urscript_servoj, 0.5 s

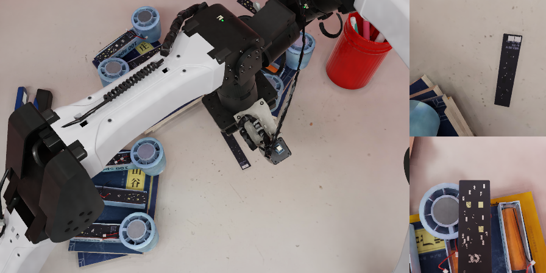R joints 15 118 111 -51 -16 -24, 494 -132 179, 42 40 -82, 68 -73 0, 19. L joints -49 134 131 -74 3 101, 323 -83 119, 10 -20 -97, -47 85 -23, 44. Camera -2 -3 711, 44 -2 -90, -2 -100 1
servoj([0.2561, 2.0654, 1.9415, -0.8887, -0.2871, -0.4244]) # right
rq_move(204) # right
servoj([-0.8613, 2.3422, 2.2890, -1.2966, 0.0518, 1.7710]) # left
rq_move(134) # left

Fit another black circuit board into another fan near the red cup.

servoj([0.2384, 2.1497, 2.0404, -0.9985, -0.2611, -0.5272]) # right
rq_move(255) # right
servoj([-0.8861, 2.5091, 2.4861, -1.4881, -0.0127, 1.8158]) # left
rq_move(135) # left
